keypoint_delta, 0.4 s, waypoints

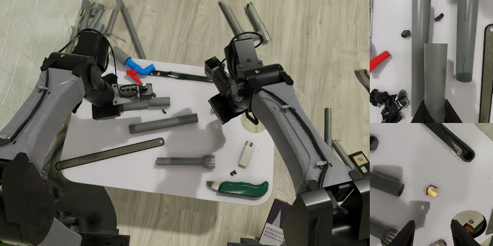R 106 680 219, -14 98 13, 86 5 51, 49. L -172 691 223, 17 98 3, 13 1 -99, 22. Camera 759, 0 97 25, 100 0 0

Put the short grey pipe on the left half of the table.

R484506507512504512508498502 L454531469507498524508499480
